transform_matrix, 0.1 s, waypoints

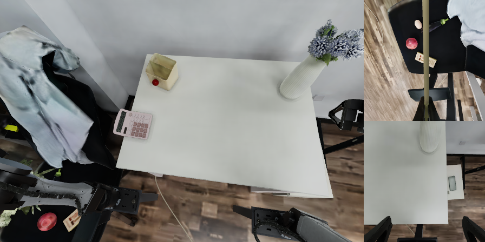R 273 -357 314, 48 0 -88, -2 -100 -1, 93. L 39 660 146, -26 18 -95, 90 -30 -30, 5. Camera 52 -2 716, 38 12 -92, 13 -99 -7
right matrix: 0.879 -0.016 0.477 0.273 -0.018 -1.000 0.000 -0.357 0.477 -0.008 -0.879 0.314; gripper: 0.093
left matrix: 0.343 0.904 -0.256 0.039 0.936 -0.303 0.181 0.660 0.086 -0.301 -0.950 0.146; gripper: 0.005

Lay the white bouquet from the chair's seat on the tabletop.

left matrix: 0.778 0.576 -0.253 0.075 0.618 -0.775 0.135 0.580 -0.118 -0.261 -0.958 0.167; gripper: 0.003
